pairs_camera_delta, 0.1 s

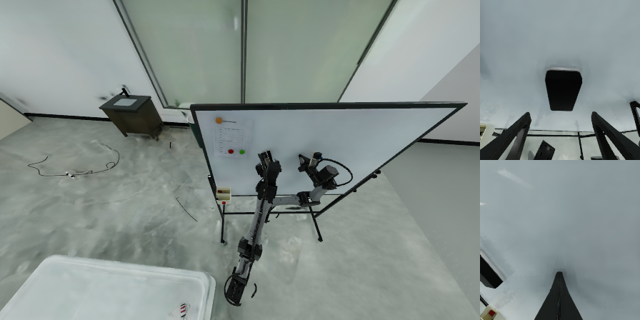R 373 -23 841, -33 -78 53, 93 -17 32, 0. L 163 15 804, 11 -53 84, 94 -22 -27, 88. Camera 2046, 0 -64 -77

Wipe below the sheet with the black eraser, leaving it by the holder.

R: position x=+5 y=-5 z=+7 rotation rx=-0.4 ry=-0.7 rz=+1.0 grip=+1 | L: position x=+2 y=+3 z=+2 rotation rx=-1.1 ry=-0.3 rz=-0.1 grip=-1
